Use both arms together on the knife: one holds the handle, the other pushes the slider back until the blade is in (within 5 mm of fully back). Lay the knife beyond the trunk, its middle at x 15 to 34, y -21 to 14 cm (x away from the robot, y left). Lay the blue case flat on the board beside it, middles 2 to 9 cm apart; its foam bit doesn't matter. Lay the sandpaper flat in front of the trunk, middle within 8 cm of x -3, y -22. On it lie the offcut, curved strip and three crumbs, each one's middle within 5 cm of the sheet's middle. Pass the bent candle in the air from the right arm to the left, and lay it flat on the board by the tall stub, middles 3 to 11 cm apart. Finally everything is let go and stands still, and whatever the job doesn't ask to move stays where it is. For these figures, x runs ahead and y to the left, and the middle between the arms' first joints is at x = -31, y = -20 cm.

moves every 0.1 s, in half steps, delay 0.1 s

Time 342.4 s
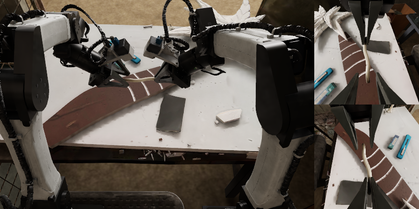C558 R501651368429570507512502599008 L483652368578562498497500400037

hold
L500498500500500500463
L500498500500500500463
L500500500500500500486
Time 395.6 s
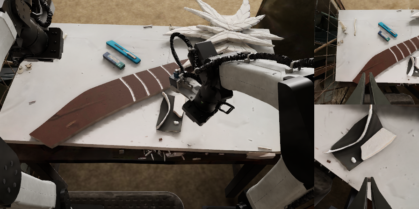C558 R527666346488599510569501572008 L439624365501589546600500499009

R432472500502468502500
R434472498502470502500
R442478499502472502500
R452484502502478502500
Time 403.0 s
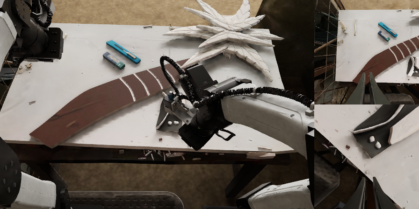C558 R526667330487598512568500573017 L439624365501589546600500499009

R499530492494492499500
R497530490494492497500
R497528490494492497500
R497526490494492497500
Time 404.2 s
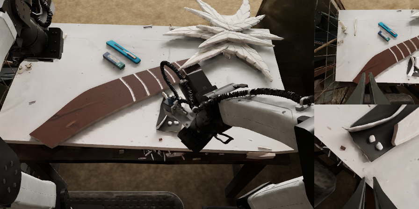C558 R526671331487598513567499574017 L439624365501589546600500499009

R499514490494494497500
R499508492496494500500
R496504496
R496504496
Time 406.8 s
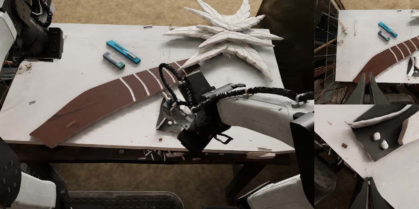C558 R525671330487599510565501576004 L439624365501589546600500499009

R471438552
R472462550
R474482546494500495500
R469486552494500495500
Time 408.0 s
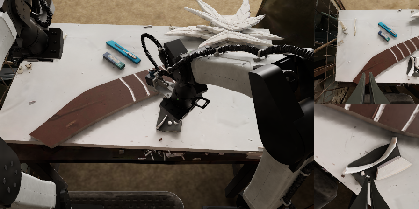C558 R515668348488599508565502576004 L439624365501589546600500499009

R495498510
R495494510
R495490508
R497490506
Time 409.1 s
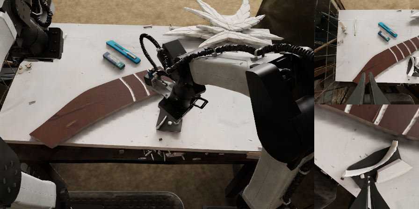C558 R514668349487599509565501576004 L439624365501589546600500499009

R502516498
R505516494
R507516493
R507514491
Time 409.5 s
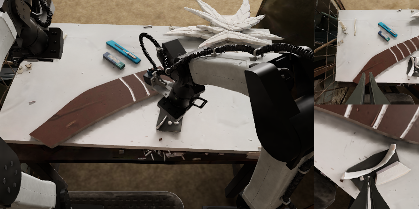C558 R513669350486598511565501576004 L439624365501589546600500499009

R507514491
R507514491
R507512491
R505508494
R502504498
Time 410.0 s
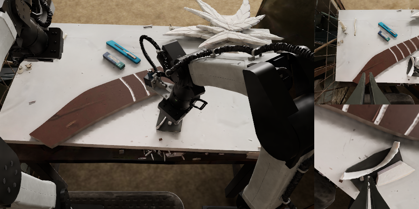C558 R514670349487599509565501576004 L439624365501589546600500499009

hold
hold
hold
R502500500500502500514
R502500500500502500509
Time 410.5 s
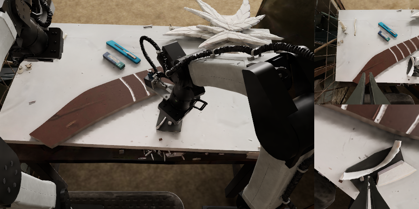C558 R514670349487599509565501576006 L439624365501589546600500499009

hold
hold
hold
hold
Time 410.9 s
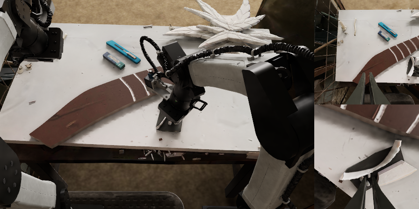C558 R514671349487599509565501576014 L439624365501589546600500499009

hold
R502474500
R502448500
R512414501504512502500
R522382502508524505500
R532374501511536507500
R542386498511546509500
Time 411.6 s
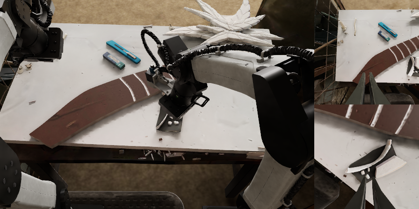C558 R514663349487598512569501572014 L439624365501589546600500499009

R553412493507552507500
R555430491505552507500
R553436489508552505500
R553438489508554505500
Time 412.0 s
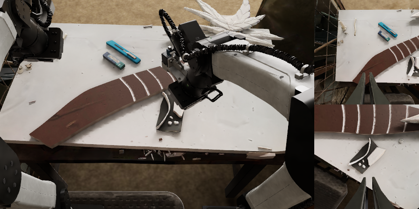C558 R520651350486597520584500554014 L439624365501589546600500499009

R556440485508554505500
R560444485508554503500
R562446483508554503500
R560446483510554501500
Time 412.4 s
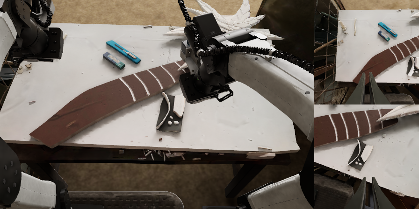C558 R526644350490595528595501532014 L439624365501589546600500499009

R560446483510554501500
R558446485510554499500
R545458488508540499500
R533466491506526499500
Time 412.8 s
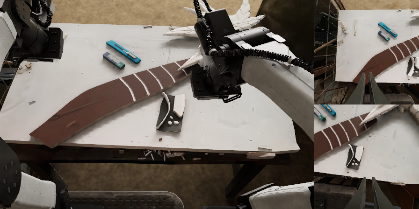C558 R533639348497594533600501508014 L439624365501589546600500499009

R523470494506514499500
R518470496506508501500
R514470497506506501500
R514470497506506501500
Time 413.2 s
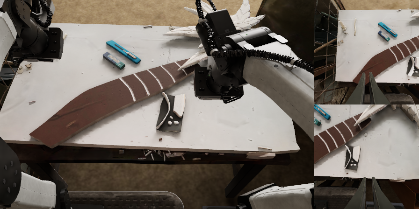C558 R535638348500594534600500501014 L439624365501589546600500499009

R510472499506504501500
R506478501
R502488502
hold
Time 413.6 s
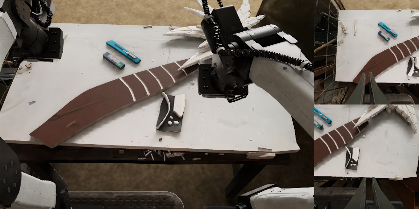C558 R536635347500593536600500499014 L439624365501589546600500499009

hold
hold
hold
R500500502500500500540 L500502500500500500540
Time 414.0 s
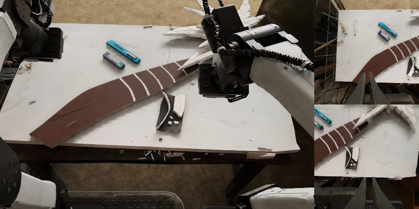C558 R536634347500593536600500499014 L439624365501589546600500499009

R500502502500500500540 L500502500500500500540
R500502502500500500538 L500500500500500500540
R500502502500500500518 L500500500500500500522
R500502502500500500509 L500502500500500500511
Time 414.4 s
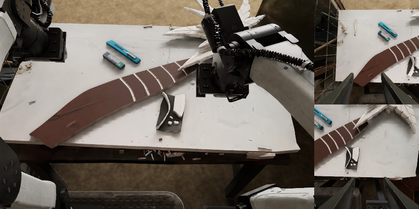C558 R536634347500593536600500499065 L439624365501589546600500499064

hold
hold
hold
hold
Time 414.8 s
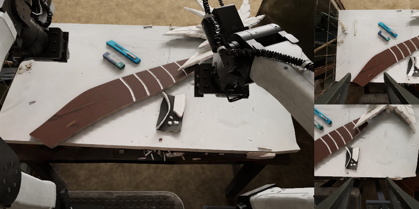C558 R536634347500593536600500499069 L439624365501589546600500499070

hold
hold
hold
hold
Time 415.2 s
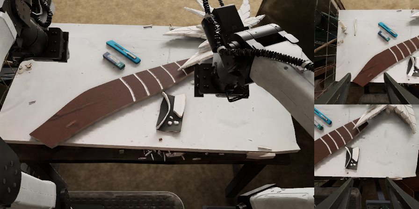C558 R536634347500593536600500499069 L439624365501589546600500499070

hold
hold
hold
hold
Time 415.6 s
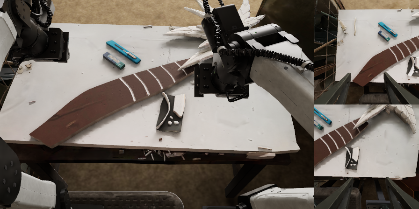C558 R536634347500593536600500499069 L439625365501589546600500499070

done
